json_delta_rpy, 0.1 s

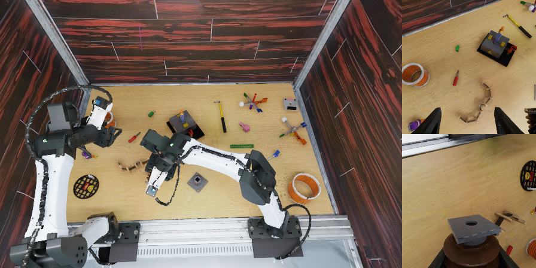R 179 144 135, -12 45 -89, 31 86 40, 49. L 304 276 279, 63 -33 -70, -46 -89 0, 62. Camera -108 -8 936, 50 -3 -86, -3 -100 1

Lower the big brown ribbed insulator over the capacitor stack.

{"right": {"position": {"x": 10.4, "y": -3.2, "z": 9.2}, "rotation": {"roll": 2.1, "pitch": 1.0, "yaw": -1.7}, "grip": 0.07}, "left": {"position": {"x": 3.2, "y": -6.7, "z": 5.3}, "rotation": {"roll": 0.0, "pitch": -2.7, "yaw": -2.8}, "grip": 0.67}}
